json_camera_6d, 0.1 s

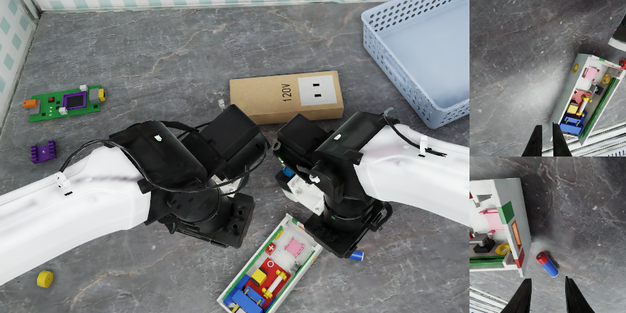R 162 122 666, 17 52 84, 68 -68 28, 35. L -13 99 629, 23 37 90, 91 23 -33, 11. Camera 713, -9 -47 -88
{"right": {"position": [0.162, 0.122, 0.666], "rotation": [-0.714, -0.523, 0.465, 0.679, -0.677, 0.283], "gripper": 0.035}, "left": {"position": [-0.013, 0.099, 0.629], "rotation": [0.334, -0.898, 0.287, 0.915, 0.235, -0.329], "gripper": 0.011}}

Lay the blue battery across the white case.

{"right": {"position": [0.158, 0.122, 0.645], "rotation": [-0.865, -0.399, 0.304, 0.490, -0.800, 0.345], "gripper": 0.034}, "left": {"position": [-0.013, 0.099, 0.629], "rotation": [0.334, -0.898, 0.285, 0.914, 0.235, -0.330], "gripper": 0.011}}
